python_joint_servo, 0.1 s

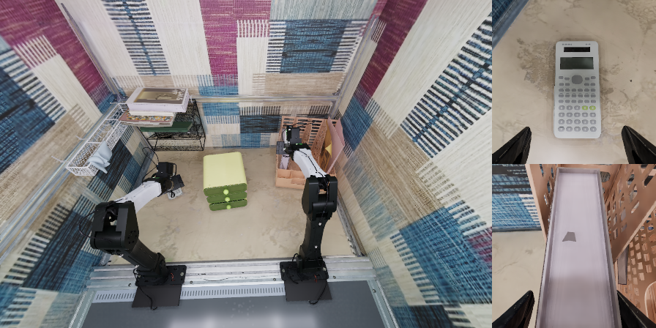R joints 2 116 102 -28 5 4, 571 -298 186, 73 -5 -68, -6 -100 1, 72. L joints -2 94 59 -23 -18 -25, 401 341 89, 50 29 -82, 48 -88 -1, 91. Camera -123 -54 893, 63 -2 -77, -3 -100 0
right.servo_j([0.042, 2.029, 1.781, -0.481, 0.081, 0.064])
right.gripper.move(0.072)
left.servo_j([-0.037, 1.647, 1.038, -0.400, -0.314, -0.444])
left.gripper.move(0.091)

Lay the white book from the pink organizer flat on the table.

right.servo_j([0.034, 2.031, 1.787, -0.465, 0.069, 0.053])
right.gripper.move(0.029)
